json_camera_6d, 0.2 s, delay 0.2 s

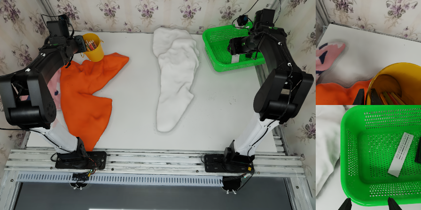R 345 -256 868, -12 -13 98, 98 -14 10, 45. L -356 -279 866, -6 -43 90, 98 -18 -2, 6. Camera 839, 1 -45 -89
{"right": {"position": [0.345, -0.256, 0.868], "rotation": [-0.128, -0.981, -0.147, 0.985, -0.143, 0.098], "gripper": 0.045}, "left": {"position": [-0.356, -0.279, 0.866], "rotation": [-0.172, -0.884, -0.434, 0.983, -0.181, -0.020], "gripper": 0.006}}

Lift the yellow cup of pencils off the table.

{"right": {"position": [0.300, -0.226, 0.829], "rotation": [-0.296, -0.939, -0.173, 0.923, -0.328, 0.199], "gripper": 0.044}, "left": {"position": [-0.307, -0.261, 0.839], "rotation": [-0.004, -0.892, -0.451, 0.985, 0.075, -0.158], "gripper": 0.000}}
